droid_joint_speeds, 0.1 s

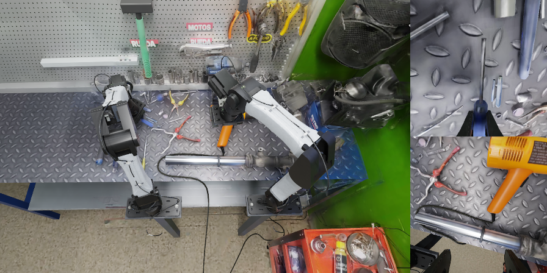R joints 38 88 86 -72 0 29, 254 -29 215, 22 18 -96, 17 -97 -14, 59. L joints 16 110 77 -49 10 -44, 374 310 58, 18 -13 -97, 84 -49 22, 14. Camera -196 45 949, 47 -2 -88, -2 -100 1

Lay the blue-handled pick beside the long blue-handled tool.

[0.00, 0.00, 0.00, 0.00, 0.00, 0.00, 0.35, 0.15, -0.04, -0.02, -0.26, 0.04, 0.87, 1.00]
